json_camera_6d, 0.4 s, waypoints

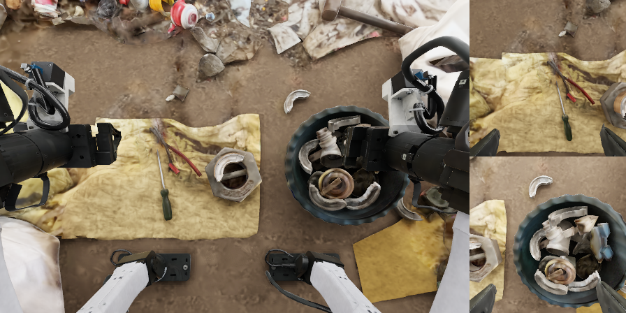R 244 -28 423, -2 -23 97, 100 0 3, 92. L -262 -36 412, -2 -26 97, 100 0 2, 92. Camera 710, 2 -25 -97
{"right": {"position": [0.244, -0.028, 0.423], "rotation": [0.008, -0.973, -0.231, 1.000, 0.002, 0.025], "gripper": 0.092}, "left": {"position": [-0.262, -0.036, 0.412], "rotation": [0.003, -0.967, -0.255, 1.000, -0.001, 0.016], "gripper": 0.092}}

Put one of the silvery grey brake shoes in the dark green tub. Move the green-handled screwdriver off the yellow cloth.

{"right": {"position": [0.233, -0.060, 0.461], "rotation": [0.008, -0.973, -0.231, 1.000, 0.002, 0.025], "gripper": 0.060}, "left": {"position": [-0.253, -0.009, 0.437], "rotation": [0.003, -0.967, -0.255, 1.000, -0.001, 0.016], "gripper": 0.052}}
